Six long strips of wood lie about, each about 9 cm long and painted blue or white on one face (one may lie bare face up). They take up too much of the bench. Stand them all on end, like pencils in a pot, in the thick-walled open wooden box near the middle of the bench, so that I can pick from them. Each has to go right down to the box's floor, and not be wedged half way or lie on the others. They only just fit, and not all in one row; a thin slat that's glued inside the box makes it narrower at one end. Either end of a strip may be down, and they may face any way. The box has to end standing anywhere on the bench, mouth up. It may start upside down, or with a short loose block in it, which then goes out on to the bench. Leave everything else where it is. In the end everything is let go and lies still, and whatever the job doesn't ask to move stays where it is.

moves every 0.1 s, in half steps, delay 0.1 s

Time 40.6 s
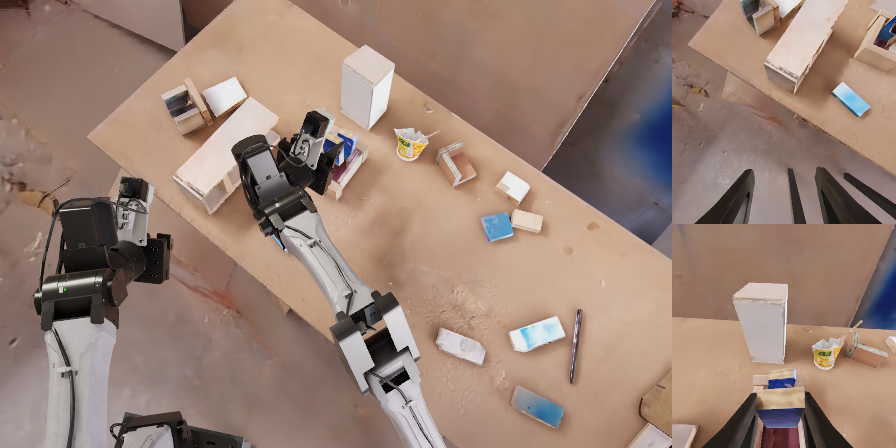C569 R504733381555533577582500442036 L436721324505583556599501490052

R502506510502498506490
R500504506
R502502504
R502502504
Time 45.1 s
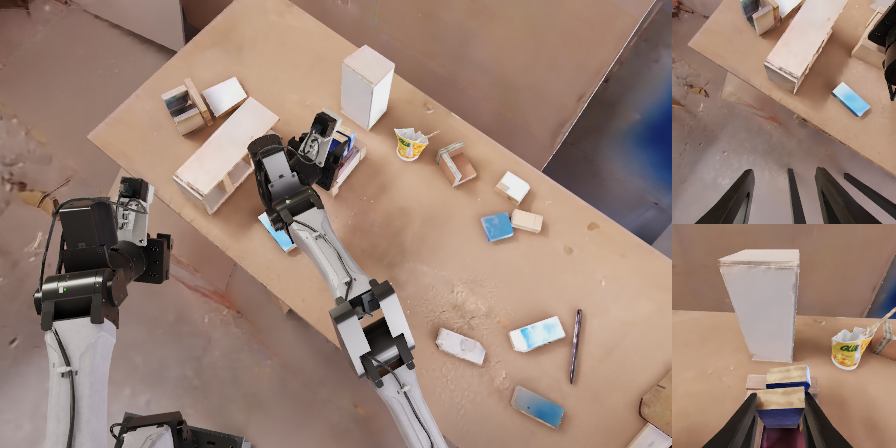C569 R506747389553533578582503443036 L436721324504583556599501490052

R500502496497500499522
R500502496497500499522
R498498496497500499515
R498484501
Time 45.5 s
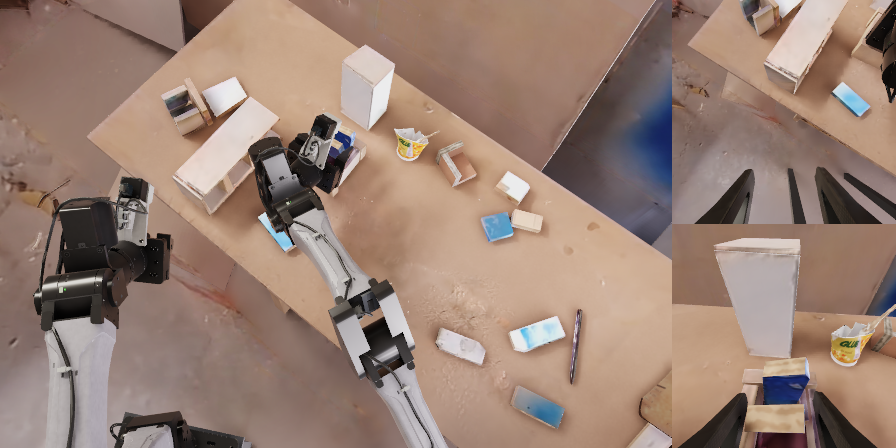C569 R506750388553535577582500443057 L436721324504583556599501490052

R486466482
R474450463505504502500
R501428467499504503500 L511506511496516512505
R532404478495504504500 L522514521493534525505
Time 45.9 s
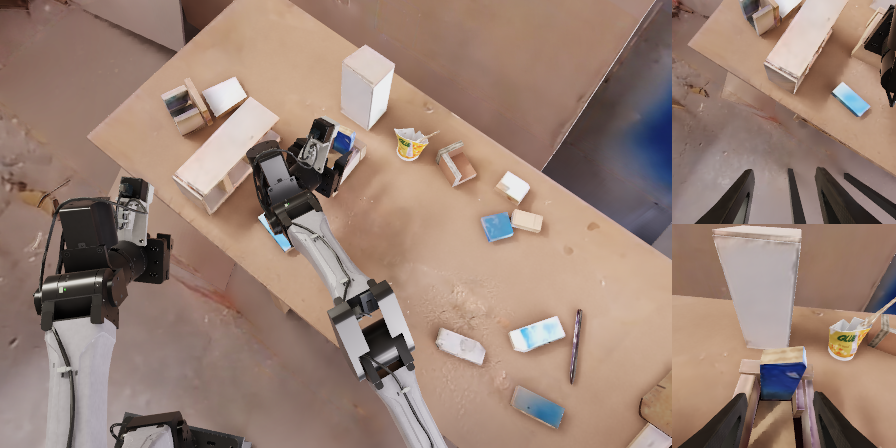C569 R504750385552538576583497445057 L436722324505583555599502489054

R587382496492506508500 L537528537486568549500
R626376506487508510500 L545534546483596568500
R658382503486510512500 L552540547483614579500
R661386496486510512500 L553546543481622584500
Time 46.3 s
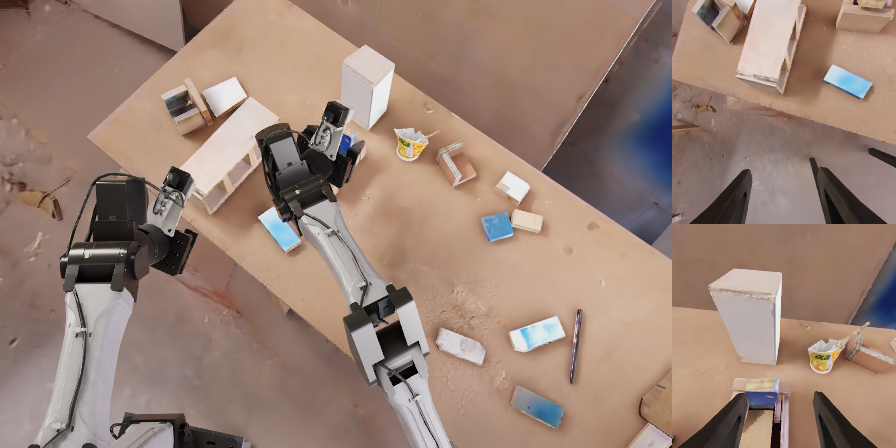C569 R519734385553544572581497442057 L444728331505589546584521450056

R652398475483508516500 L559548536479622580500
R642408462481506517500 L562550535480622578500
R643432449474506520500 L565554527479622574500
R647452441470506521500 L568558522478622572500
